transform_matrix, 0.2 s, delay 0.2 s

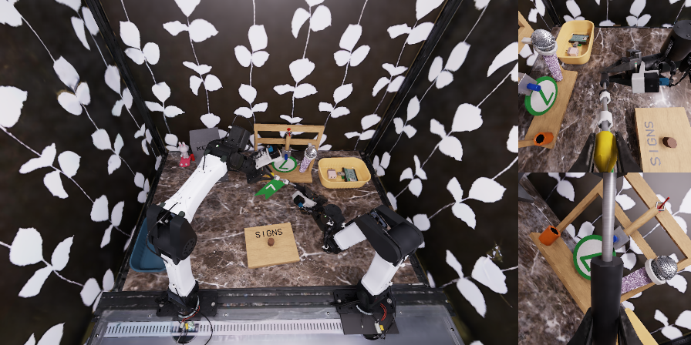R 385 -132 145, 94 33 -1, 22 -61 76, 22. L 361 19 275, 14 -75 -64, -99 -13 -7, 19. Camera -131 74 873, 64 -2 -77, -1 -100 1
right matrix: -0.246 0.223 0.943 0.385 0.718 -0.612 0.332 -0.132 0.651 0.759 -0.010 0.145; gripper: 0.022
left matrix: 0.031 -0.989 0.145 0.361 -0.647 -0.131 -0.752 0.019 0.762 -0.070 -0.644 0.275; gripper: 0.019

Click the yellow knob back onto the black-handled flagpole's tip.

right matrix: -0.228 0.220 0.948 0.384 0.728 -0.609 0.316 -0.135 0.647 0.762 -0.021 0.148; gripper: 0.009
left matrix: 0.030 -0.987 0.156 0.359 -0.647 -0.138 -0.750 0.027 0.762 -0.079 -0.643 0.282; gripper: 0.013
